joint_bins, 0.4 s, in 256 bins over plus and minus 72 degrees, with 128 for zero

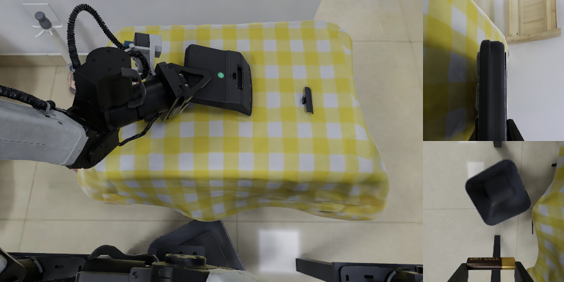R joints 87 107 71 -46 -4 -2, 4 53 30, -6 13 -99, 100 0 -6, 42. L joints -31 108 35 52 23 -70, 347 26 64, 54 -78 -33, 2 -38 92, 20. Camera 64 -8 544, 33 3 -94, 3 -100 -2

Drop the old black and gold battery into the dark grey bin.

128 128 128 128 128 128 87 128 128 128 128 128 128 0
